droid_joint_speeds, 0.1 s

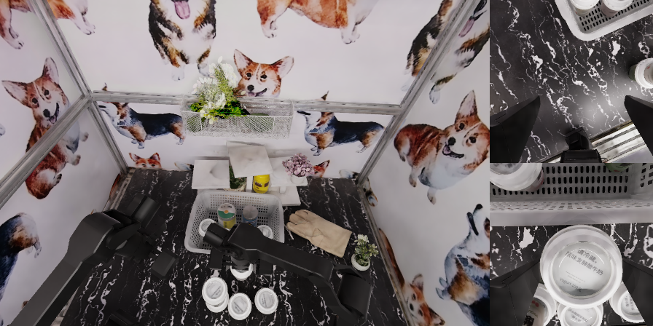R joints 61 103 84 -69 7 65, 185 -16 122, 13 -2 -99, -8 -100 1, 71. L joints -25 64 77 -89 0 3, 168 225 243, 22 -10 -97, -47 -88 -1, 82. Camera -91 -11 893, 69 -1 -72, 1 -100 3

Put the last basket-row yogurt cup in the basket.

[0.00, 0.00, 0.22, -0.22, 0.00, 0.00, 0.23, 0.00, 0.00, 0.00, 0.00, 0.00, 0.00, 0.05]
